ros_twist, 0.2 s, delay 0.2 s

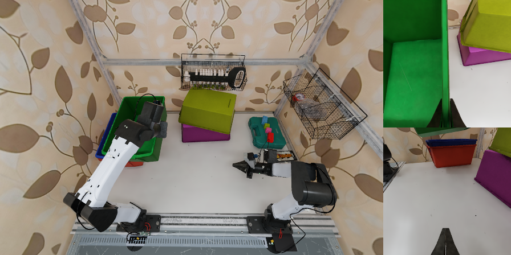R 260 -169 97, 21 96 -17, 98 -22 -2, 0. L 325 207 333, 71 0 -70, -7 -99 -7, 8. Camera -146 47 888, 65 2 -76, 1 -100 -1

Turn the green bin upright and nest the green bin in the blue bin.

right_twist: {linear: {x: 0.000, y: 0.000, z: 0.000}, angular: {x: 0.00, y: 0.00, z: 0.00}}
right_gripper: {position: 0.000}
left_twist: {linear: {x: 0.125, y: 0.196, z: -0.027}, angular: {x: 0.00, y: 0.10, z: 0.23}}
left_gripper: {position: 0.000}
